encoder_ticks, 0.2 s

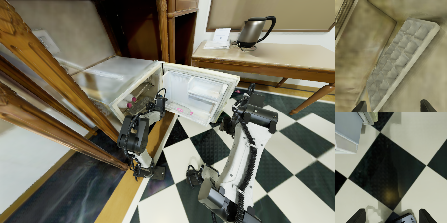R joints -27 63 83 -86 0 0, 187 -261 280, 37 -18 -91, -44 -90 0, 56. L joints -8 94 55 6 -50 26, 434 240 183, 63 69 -35, 27 -61 -74, 57. Camera -91 -4 722, 65 12 -75, 12 -99 -6
1741,2765,2994,1070,2046,2044,56,1957,3120,2677,2119,1474,2342,57

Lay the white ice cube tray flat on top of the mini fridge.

1741,2765,2994,1070,2046,2044,55,1973,3129,2653,2116,1447,2341,56
